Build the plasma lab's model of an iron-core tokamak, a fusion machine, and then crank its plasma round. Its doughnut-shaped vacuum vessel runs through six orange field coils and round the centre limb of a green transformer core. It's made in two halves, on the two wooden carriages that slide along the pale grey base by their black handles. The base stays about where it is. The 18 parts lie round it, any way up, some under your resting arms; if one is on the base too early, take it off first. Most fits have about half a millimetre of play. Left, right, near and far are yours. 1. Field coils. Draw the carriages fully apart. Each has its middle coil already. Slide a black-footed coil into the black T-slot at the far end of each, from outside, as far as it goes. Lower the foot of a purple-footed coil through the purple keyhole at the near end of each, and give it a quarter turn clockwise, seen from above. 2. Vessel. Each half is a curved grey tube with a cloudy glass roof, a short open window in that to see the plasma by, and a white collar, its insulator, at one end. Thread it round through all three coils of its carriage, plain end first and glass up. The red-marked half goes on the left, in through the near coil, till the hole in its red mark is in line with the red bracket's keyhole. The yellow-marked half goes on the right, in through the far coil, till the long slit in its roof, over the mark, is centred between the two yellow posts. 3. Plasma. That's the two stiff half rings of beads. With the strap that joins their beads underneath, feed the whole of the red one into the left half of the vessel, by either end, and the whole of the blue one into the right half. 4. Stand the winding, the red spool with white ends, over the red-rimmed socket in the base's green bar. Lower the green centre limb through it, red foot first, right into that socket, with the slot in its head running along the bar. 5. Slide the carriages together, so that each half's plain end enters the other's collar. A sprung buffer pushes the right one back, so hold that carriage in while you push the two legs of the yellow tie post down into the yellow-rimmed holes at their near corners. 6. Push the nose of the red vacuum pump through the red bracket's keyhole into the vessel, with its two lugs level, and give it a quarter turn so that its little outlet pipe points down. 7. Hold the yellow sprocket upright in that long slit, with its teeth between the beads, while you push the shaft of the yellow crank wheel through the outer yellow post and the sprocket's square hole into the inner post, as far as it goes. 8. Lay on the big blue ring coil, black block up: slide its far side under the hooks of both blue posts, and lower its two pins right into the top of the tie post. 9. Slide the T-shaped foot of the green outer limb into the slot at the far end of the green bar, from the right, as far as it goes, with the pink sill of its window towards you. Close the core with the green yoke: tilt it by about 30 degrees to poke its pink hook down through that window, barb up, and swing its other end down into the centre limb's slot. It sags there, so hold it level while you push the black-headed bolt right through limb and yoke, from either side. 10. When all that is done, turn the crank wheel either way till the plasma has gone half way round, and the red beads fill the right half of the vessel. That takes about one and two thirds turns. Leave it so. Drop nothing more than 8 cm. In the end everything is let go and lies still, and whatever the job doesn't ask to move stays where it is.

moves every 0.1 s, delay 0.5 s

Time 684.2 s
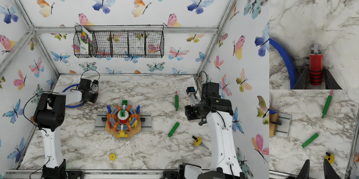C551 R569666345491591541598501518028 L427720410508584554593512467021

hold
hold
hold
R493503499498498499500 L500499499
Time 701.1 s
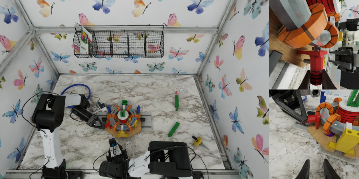C551 R472709322468543585594500535028 L455707343580545460527414457021

L502500498496499498490
L502500498496498498490
L502500498496498498490
L502500498496498498490
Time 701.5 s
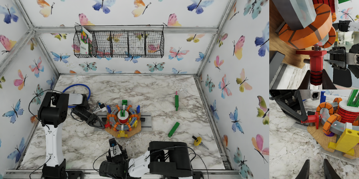C551 R472709322468543585594500535028 L455707343582537456522409464021

L501500498497499499522
L500501499499500500522
L500500499499500500519
L500497497
L500495496497500500500
L500495495496500500500
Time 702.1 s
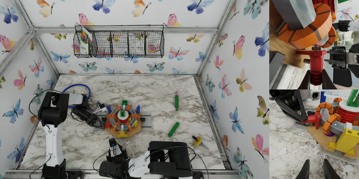C551 R472709322468543585594500535028 L455707343582537456521409464022

L500494495496500501500
L500494495496500501500
L500494495496500501500
L500495496496500500500
